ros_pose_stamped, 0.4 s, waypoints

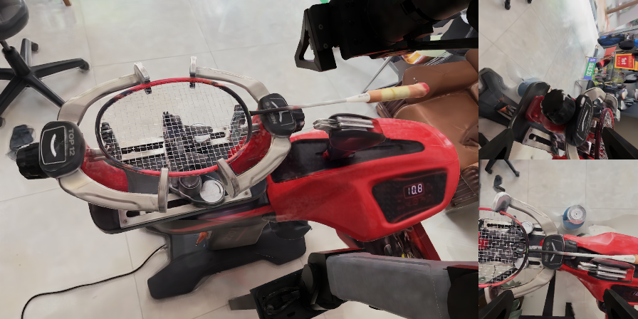R 278 -271 1232, 45 0 -89, 3 -100 1, 92. L 285 212 1082, 75 -36 -55, 35 -49 80, 92. Camera 47 -6 1479, 39 -30 -87, -34 -92 17
right_pose: {position: {x: 0.2781, y: -0.2714, z: 1.2324}, orientation: {x: 0.972, y: 0.013, z: 0.233, w: 0.002}}
right_gripper: {position: 0.0920}
left_pose: {position: {x: 0.2853, y: 0.2116, z: 1.0823}, orientation: {x: 0.806, y: 0.357, z: 0.305, w: 0.361}}
left_gripper: {position: 0.0920}

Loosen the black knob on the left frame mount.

left_pose: {position: {x: 0.3022, y: 0.1945, z: 1.0850}, orientation: {x: 0.683, y: 0.419, z: 0.341, w: 0.491}}
